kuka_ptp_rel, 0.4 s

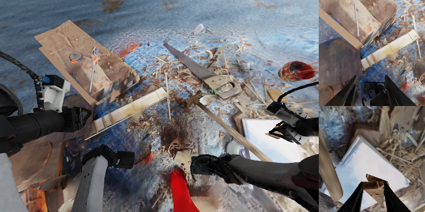R joints -59 91 66 -62 -6 -100, 162 -466 86, 11 1 -99, 65 -76 6, 43. L joints 38 45 61 -81 16 31, 151 286 215, 50 3 -86, 5 -100 -1, 59. Camera 56 1 554, 37 5 -93, 6 -100 -3

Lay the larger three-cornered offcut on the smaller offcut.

R: PTP_REL {A1 0.27, A2 0.51, A3 -1.66, A4 2.18, A5 0.29, A6 0.39}
R: GRIP(0.0)
L: GRIP(59.9)
